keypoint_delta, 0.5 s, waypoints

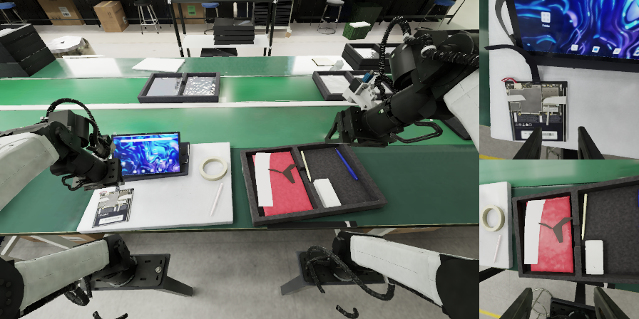R 240 325 316, -25 90 36, 97 23 8, 59. L -364 474 290, -6 97 24, 98 1 20, 34. Camera 588, 0 78 62, 100 0 0

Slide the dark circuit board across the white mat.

R500500500496499499504501500 L458527500508491524498493527
